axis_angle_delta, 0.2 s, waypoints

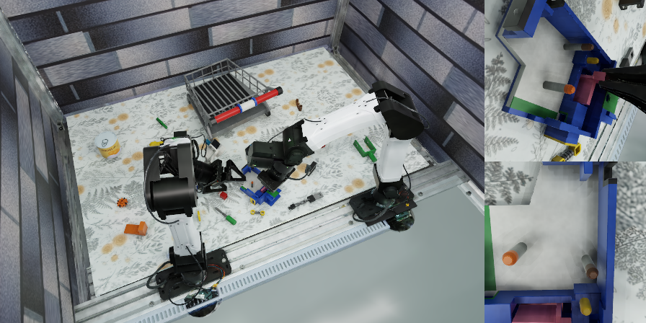R 162 8 47, 25 11 -96, 41 -91 0, 8. L 193 115 70, -24 -75 -61, -37 -51 77, 93. Camera -344 303 955, 55 -22 -81, -38 -92 0

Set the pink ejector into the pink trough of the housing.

right position: -0.1 0.1 -0.1; rotation: 0.28 0.96 -0.05 0.5; gripper: 2.3
left position: 0.0 0.0 0.0; rotation: -0.69 0.36 0.63 0.1; gripper: 9.4
